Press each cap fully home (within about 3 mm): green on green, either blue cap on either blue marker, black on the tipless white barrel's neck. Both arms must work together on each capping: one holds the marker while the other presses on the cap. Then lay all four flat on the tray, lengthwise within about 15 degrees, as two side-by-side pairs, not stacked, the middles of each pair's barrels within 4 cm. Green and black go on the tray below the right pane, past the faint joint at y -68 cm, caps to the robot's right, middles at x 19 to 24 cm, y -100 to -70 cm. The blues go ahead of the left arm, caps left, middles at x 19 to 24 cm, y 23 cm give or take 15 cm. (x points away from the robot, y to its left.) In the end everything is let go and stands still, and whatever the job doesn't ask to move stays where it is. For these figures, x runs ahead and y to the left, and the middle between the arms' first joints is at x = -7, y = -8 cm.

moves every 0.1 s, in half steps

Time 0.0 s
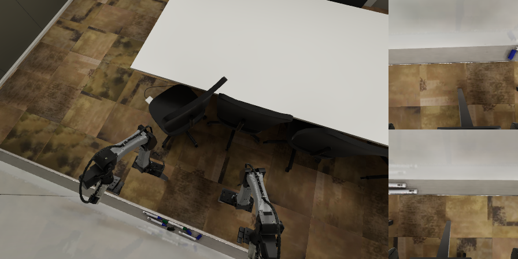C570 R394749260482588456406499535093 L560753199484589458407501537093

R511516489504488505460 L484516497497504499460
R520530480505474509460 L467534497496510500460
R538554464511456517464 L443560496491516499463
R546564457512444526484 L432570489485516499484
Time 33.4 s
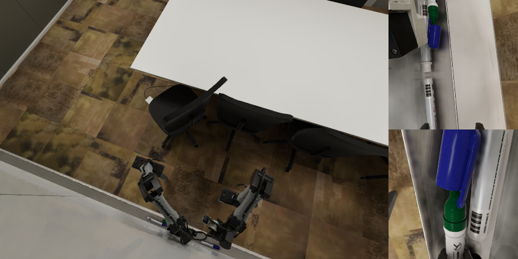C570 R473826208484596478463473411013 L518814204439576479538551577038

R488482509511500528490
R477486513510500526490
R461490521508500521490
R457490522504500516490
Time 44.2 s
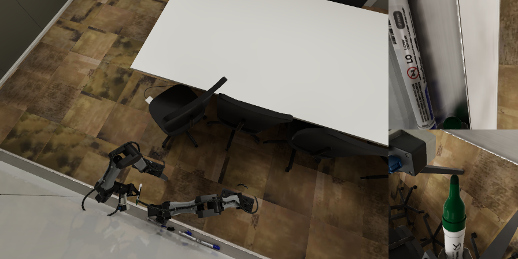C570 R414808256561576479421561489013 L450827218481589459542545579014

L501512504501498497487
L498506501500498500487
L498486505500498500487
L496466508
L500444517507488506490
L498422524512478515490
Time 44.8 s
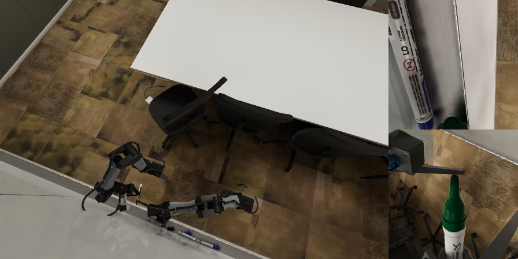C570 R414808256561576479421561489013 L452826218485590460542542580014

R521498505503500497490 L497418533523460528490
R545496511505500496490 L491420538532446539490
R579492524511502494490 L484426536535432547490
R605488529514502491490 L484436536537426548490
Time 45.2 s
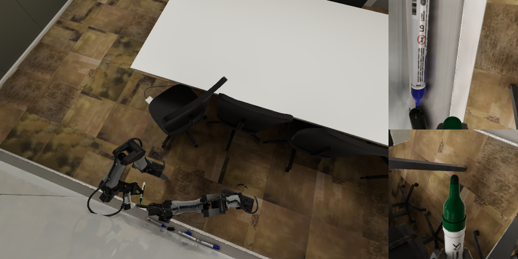C570 R421808260562577482421561490013 L455819224483594470517533593014

R618484537516506485490 L488446537541422547490
R620484540519510482490 L488450537543422546490
R616484546519512478490 L482448539543422546490
R610482548521514475490 L475444537544420548490
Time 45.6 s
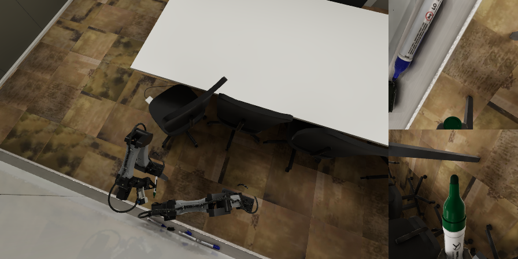C570 R438806267565575487424564490013 L458817229481596480483516597014

R597480549522514473490 L469442537544420548490
R587478549524512472490 L468442535544420548490
R565480525522512474490 L467442536544420548490
R548482503521512477490 L467442536545420545490
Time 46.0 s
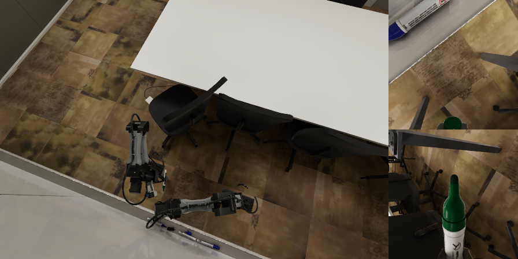C570 R453804277573568492432573496013 L460814236472596492443490581014

R529488487515512484490 L464440535545422545490
R517490483507508489490 L461438532547422544490
R510492486502506493490 L461438532547422544490
R507494491 L460436530548420544490
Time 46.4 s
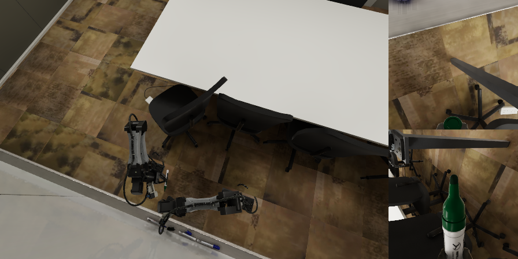C570 R455803276576565492435576504013 L461811241462593499420468551014

R506496493 L461438532548424542490
R506496493 L462438529545430541490
R504496494 L463442537533446537490
R502498495 L462448546522462530490
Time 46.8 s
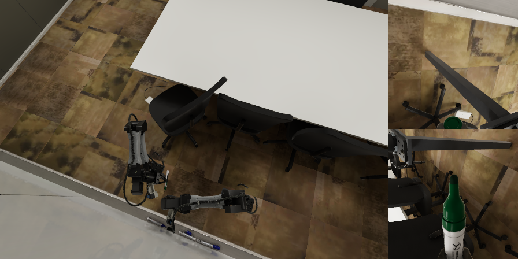C570 R456802275577564491436577503013 L461808248454589504413454517014

R501498497 L462452536512476526490
L464456513507482523490
L467458493501486521490
L470460488497488520490
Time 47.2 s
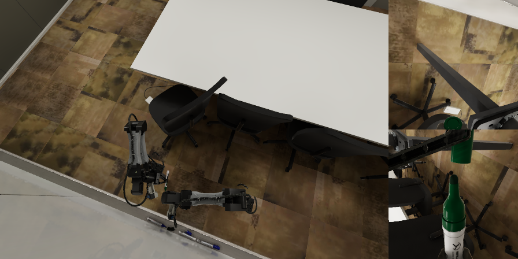C570 R456802275577563491437577503013 L460808253452587506413451510014

L470458488496492518490
L470458488494492519490
L472462489496494517490
L478470491496496512490
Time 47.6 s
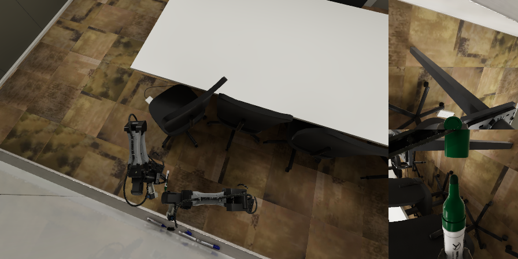C570 R456802275577563491437577503013 L458805252447585503416447508014

L485480495498498507490
L489488500
L494492500
hold
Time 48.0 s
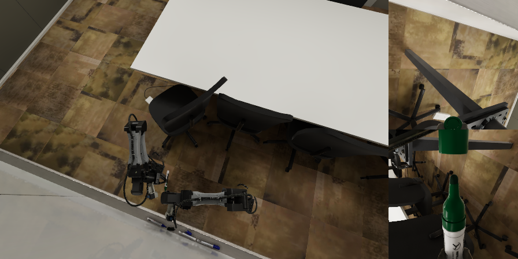C570 R456802275577563491436577503013 L456803251444583502417444508014

hold
hold
hold
L503504501
L503504501
L503504501
L503504501
L503504501
L503504501
L503504501
hold
L503504501
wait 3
L497500503
L493496505
L491494510
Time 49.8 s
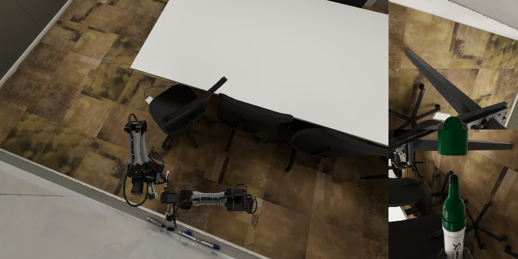C570 R456802275577563491436577503013 L456802252444583502417444508014

L492496512
L495504510
L500510511
L499510509
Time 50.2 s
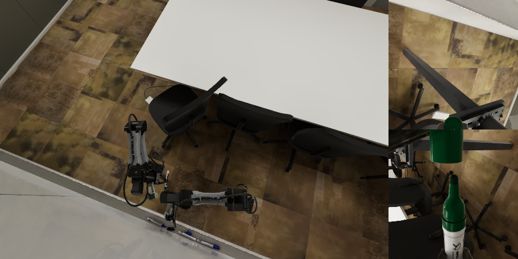C570 R456802275577563491436577503013 L455801252444583503418444508014

L498510507
L497508503
L497508503
L497508503
L497508503
L497508503
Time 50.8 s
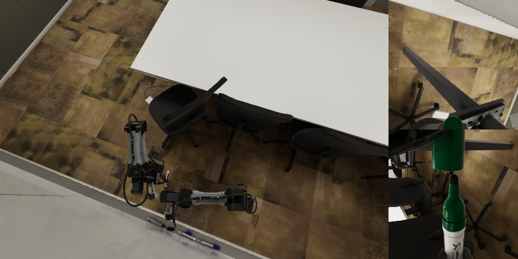C570 R456802275577563491436577503013 L455801253444583503417444508014

L500508500
L499504498
hold
hold
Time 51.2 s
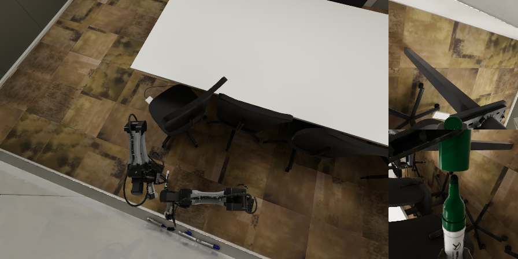C570 R456802275577563491436577503013 L455802253445583502417445507014

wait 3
L501500502
L500500504
L500500506
L501500508
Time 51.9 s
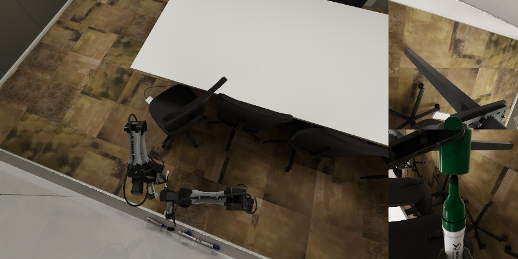C570 R456802275577563491436577503013 L455802254445583502417445508014

L501500508
L500502511
L500502513
L502502516
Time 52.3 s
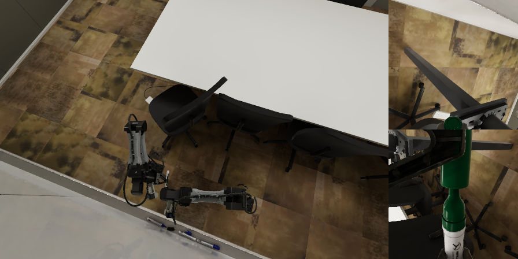C570 R456802275577563491436577503013 L455802256445583502417445508014

L502500516
L502500516
L502500516
L502502516
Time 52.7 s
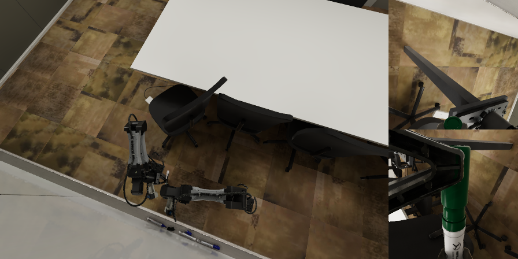C570 R456802275577563491437577503013 L455802259445583502417445508014

R499500498 L504502535504504500490
R500500496 L506504549510510498490
R500500494 L507504547510512498490
R497498486493502503490 L508502557515516499490
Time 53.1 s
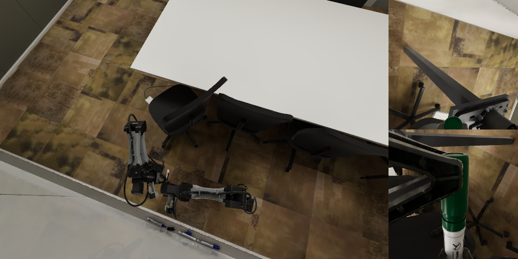C570 R456802276577563494437577504013 L456802261445583501417445508014

R496494478488502502490 L509500563516518498490
R495494474484504504490 L511500570519520499490
R495494470482504504490 L511500570521520499490
R493492464480504503490 L512500572521522499490
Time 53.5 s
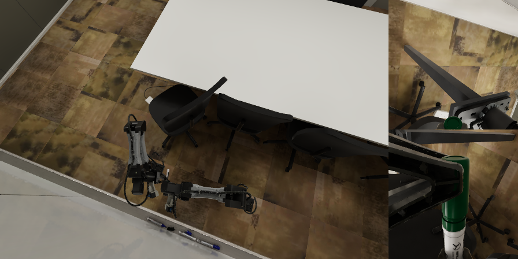C570 R457802278577563496437577505013 L456802263445583502417445509014

R493492460478504504490 L511500575523524498490
R493490458476506505490 L513500574523524498490
R491490454476506505490 L512500579525524497490
R490488450474506505490 L515500584525526497490
R491488448472506506490 L515500586526528496490
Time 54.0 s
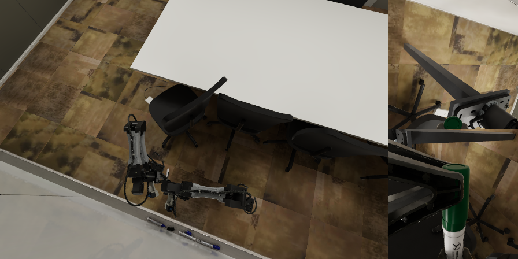C570 R457802278577563496437577506013 L456802263445583503417445509014

R491488448472506506490 L515500586526528496490
R490488446472506504490 L515500584525528497490
R490488446472506504490 L515500584525528497490
R490488446470506505490 L515500584525528497490
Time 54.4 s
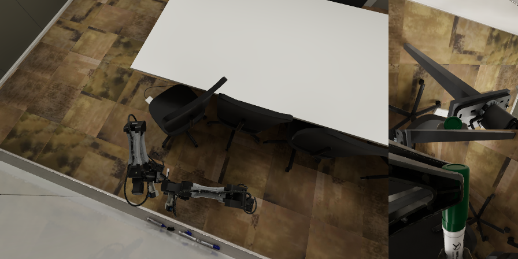C570 R457802278577563497437577506013 L456802264445583503417445509014

R490488446470506505490 L515500584525528497490
R490488446470508505490 L516500584525528497490
R490488446470506505490 L516500584525528497490
R490488446470506505490 L516500584525526497490
R494492462480504503490 L511500558518518497490
R497496480488502502490 L505500530510510498490
R498498490494502502490 L503500514504506500490
R500500500500500500490 L500500500500502500490
L500500500500502500525
L501500502500502500525
L503496503502502499521
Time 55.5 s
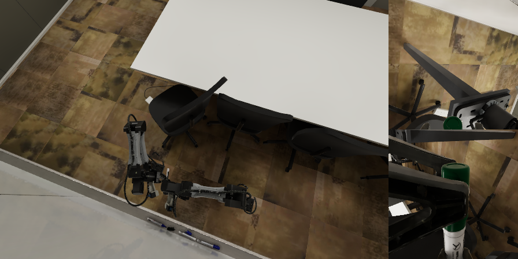C570 R457802278577563497437577506013 L456802264445583503417445509037

L506492504
L522474500500506500500
L537454497497508499500
R478502482502512506490 L549458477485528495500
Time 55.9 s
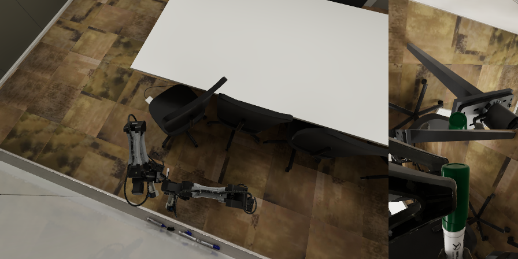C570 R457802278577563497437577506013 L458802263446584503416446510038

R456506467508522510490 L554468461471546492500
R425510447513538518490 L555492447463562486500
R405516446521544522490 L558516438456570480500
R390518456522544524490 L562524438454576479500
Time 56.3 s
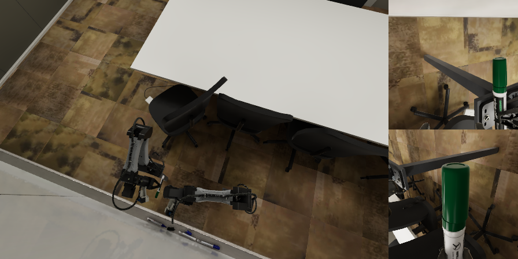C570 R444802267570569482436572527013 L464799254451587500420455540038

R380518466524544523490 L564526442453580477500
R374518477523544521490 L563520440454582479500
R371518486524542519490 L560516439456582478500
R368516494523542517490 L562518438456582478500
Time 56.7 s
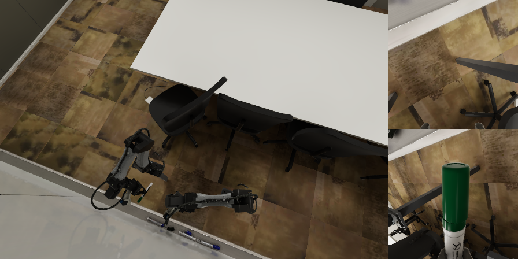C570 R422805259556578471442562553013 L471803244461592496436476573038

R367514499525542514490 L560516439456582478500
R368514507521542511490 L560516439456582478500
R367514509519542510490 L559514435456582478500
R364514515519542510490 L558514431455582476500
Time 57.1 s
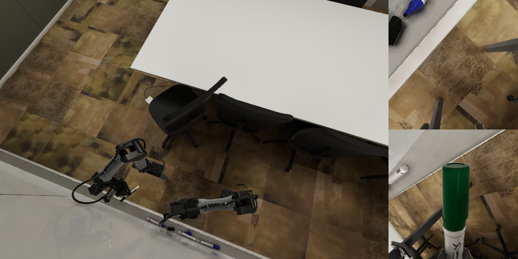C570 R401806258544583466453554570013 L477805235467594491462496593038

R364512515516542509490 L558512431455582476500
R363512517516542509490 L556510432455582476500
R364514519515544507490 L554510433454582474500
R365514521515546505490 L551506432454582474500
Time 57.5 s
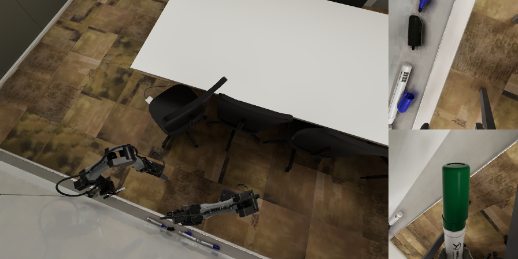C570 R377807259531587462468548582013 L484808224474595482499518598038

R365516523514548503490 L547506431456580474500
R366516525512548504490 L545504432457580476500
R364516525511548502490 L541502433457580476500
R365516527511548502490 L534508438459574477500
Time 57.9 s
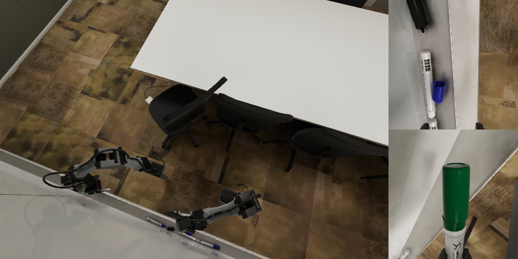C570 R351808262516590459489543590013 L491810212479593471541535584038

R364516530510550503490 L527512441462570478500
R364518532510550503490 L515526454474550486500
R365518534508552504490 L504536466483534494500
R365520534508552504490 L497528482491520499500
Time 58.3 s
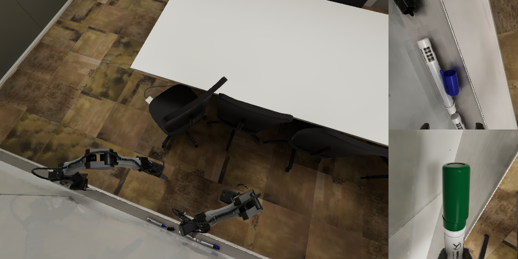C570 R328809266502591459508541591013 L493814205479591464562541567038

R367522533507552502490 L496520491496512501500
R378528529505548502490 L499510496498506501500
R390536526505546502490 L503508497
R431550515504534499490 L506508500
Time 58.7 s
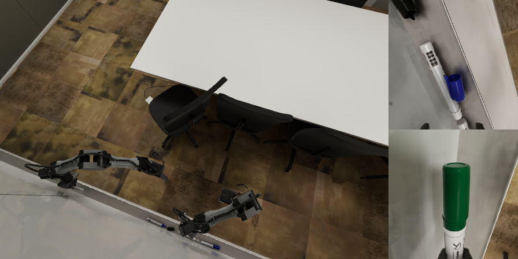C570 R309812269490591460526541588013 L492814204478590463564542564038

R460558507506524498490 L507510502
R482546504505514496490 L507508502
R493532505503510497490 L505506502
R498522507503506497490
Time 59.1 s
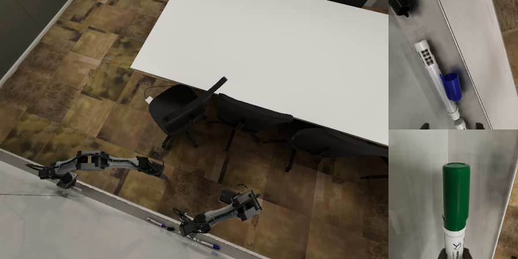C570 R305817269488591461531541586013 L493815204478590463564542564038

R503520507503506497490
R505520507505504496490
R507520506504504494490
R508520505504504494490
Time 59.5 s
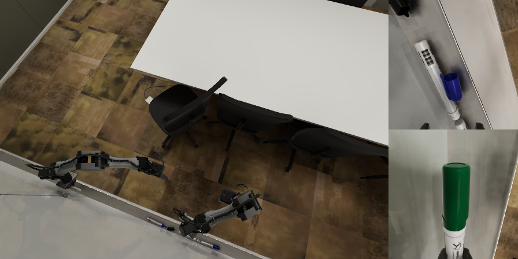C570 R304817270487592462532540586013 L493815204478590463564542564038

R508518505502502495490
R506514504
R503506501
hold
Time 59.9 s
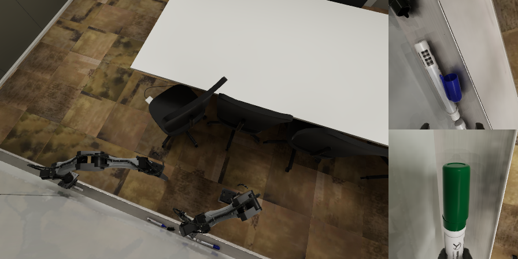C570 R305819270489592463534539586013 L493816204478590463564542564038

hold
hold
R498514494 L499508496501490504489
R496528489 L495514491505478507489
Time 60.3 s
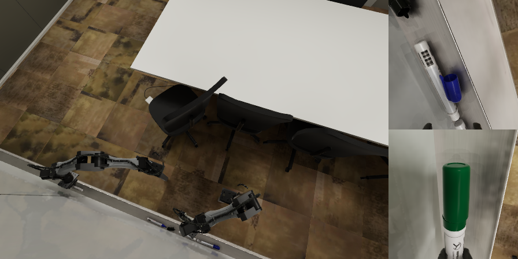C570 R305819270489592463534539586013 L493816204478590463564542564034

R496538489 L489524487506466511494
R496542489 L485530484509456512500
R498534488 L485528482506462511500
R496524489 L483522483502468510500
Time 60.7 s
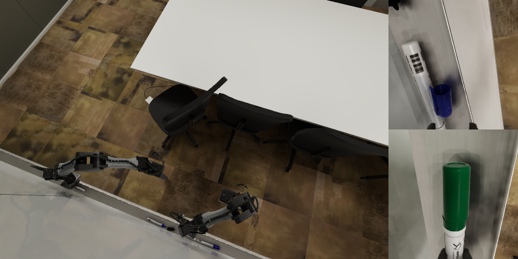C570 R305826270490592463535538586013 L493821204482592465553539575028

R496514489 L481508484498478511500
R496506491 L481504484497486510500
R499506492 L483506483496490506500
R502506493 L488508485497492503500
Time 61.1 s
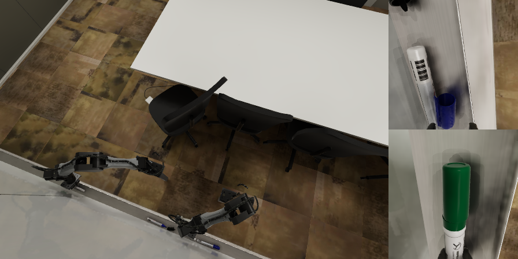C570 R304827270488592463534539586013 L492824203481592465546540579028

R504506492 L491510486497494503500
R504506492 L491508486495494504500
R504506492 L493510488497494503500
R504506494 L499516492
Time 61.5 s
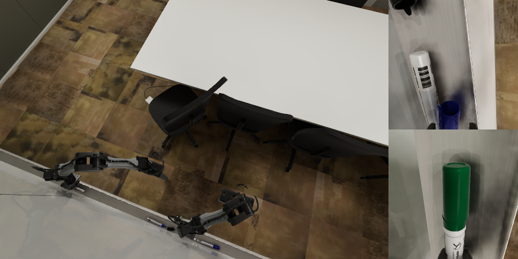C570 R304827269488592463533539586013 L490825202480591464545541579028

R506504498 L502514493
R504504500 L502510495
R504504500 L502506495
R504504500 L502506495
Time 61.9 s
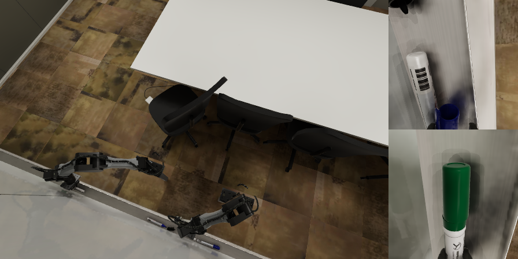C570 R304827269487592463533539586013 L490826201480591464544541579028

R504504499 L503506497
R502504499 L503506497
R502504499 L503504497
R502504499 L503504497
L504502499
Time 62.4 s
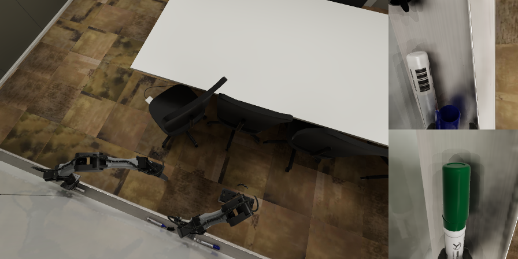C570 R304827269487592463533539586013 L490826201481591463543542580028

hold
hold
R503498501 L506512504500500496495
R503494501 L509522507502502495495
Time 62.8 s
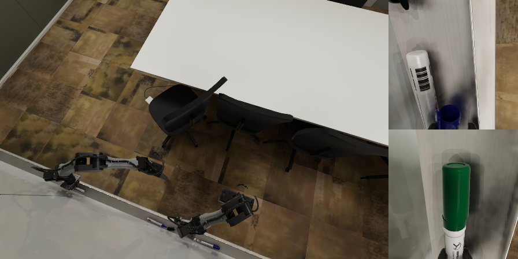C570 R304827269487592463533539586013 L491826201481591463543542580026

R503494503500500500514 L509520507502502495500
R503492503500500500509 L510520509504502494500
R503492503500500500507 L511520511504502494477
R505492509 L512520510506502493477
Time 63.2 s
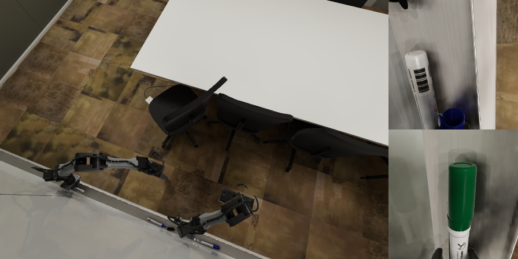C570 R304827268487591462533540585022 L491827201481591462543542580016

R507468514 L507514508505502496484
R512444521 L505510507503502497484
R538428522505488502500 L505496509503502497484
R562412522508474510500 L504480511
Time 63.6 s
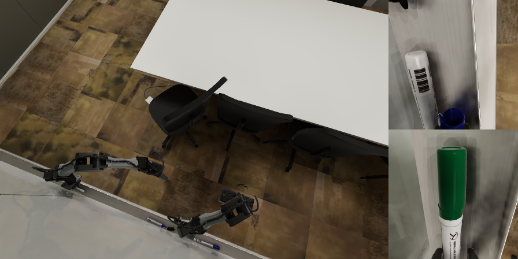C570 R308827269492593463533537587021 L491827201481591462543542580016

R587408516511456524517 L504454518502506499490
R593404510511444534517 L505428524498510501490
R598410500512434543509 L500410534488530513490
R595422490511428547500 L491402544479550523490
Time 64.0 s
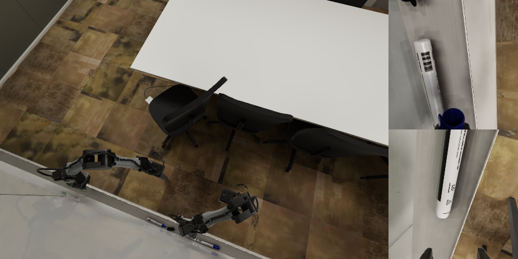C570 R328820270496594467508533594038 L493819204478590462546544577016

R598432489510424550500 L492412552472564528490
R599436491511424551500 L489422555468570529490
R600438488510422554500 L478422555466574534490
R601442484508420555500 L471418558463576537490
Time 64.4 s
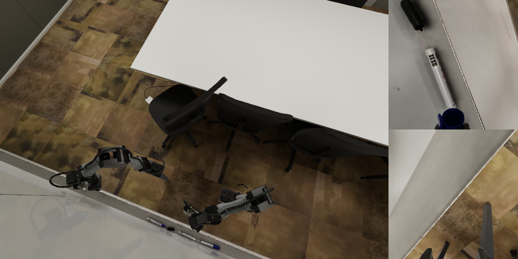C570 R350816268495596471467526591038 L495810212456580460560560553016

R599446480508418555500 L467418555463570537490
R600452477507418553500 L467422553465566537490
R596458472506418551500 L469434544471556530490
R592464467506418549500 L474442538476546526490
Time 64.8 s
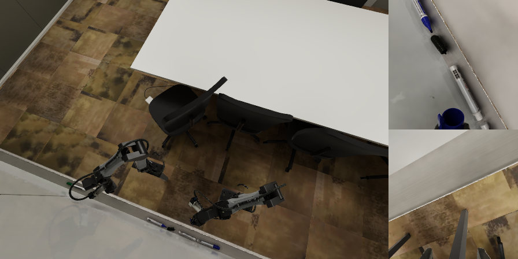C570 R371812263488595471428512568038 L494803218435567464562574526016

R589468464504420545500 L474454529484534521490
R590474462505422543500 L476462522489524517490
R588476463504424539500 L478468517492516514490
R586476461504426539500 L482472513496512512490
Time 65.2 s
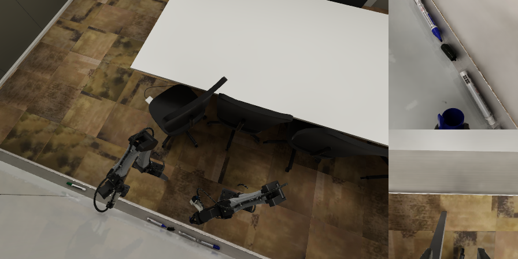C570 R389811256486594469404496529038 L493801220430564466561577518016

R578476458503430537500 L483474513496512512490
R575476455501432536500 L485474512498510511490
R572478447500434534500 L488478509497508510490
R572478441498434535500 L492484507498506507490
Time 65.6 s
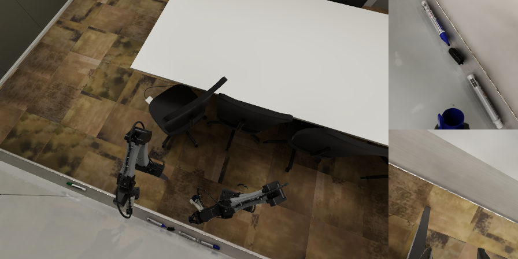C570 R406812249487594469403482486038 L492798221427560468559579515016

R576476429496432536500 L495492504
R578468413492432535500 L497496503
R580458395485432535500
R586456387485432533500
